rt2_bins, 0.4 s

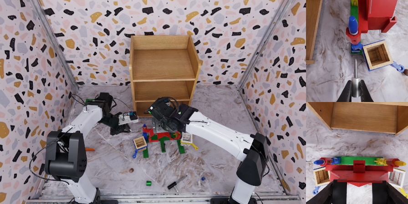R 307 -6 199, 51 5 -86, 11 -99 0, 76. L 325 172 128, 6 -59 -81, -99 -10 0, 12. Camera -127 69 883, 64 -3 -77, -2 -100 2

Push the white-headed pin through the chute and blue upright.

0 128 128 128 128 128 128 76 129 122 128 128 128 128 254
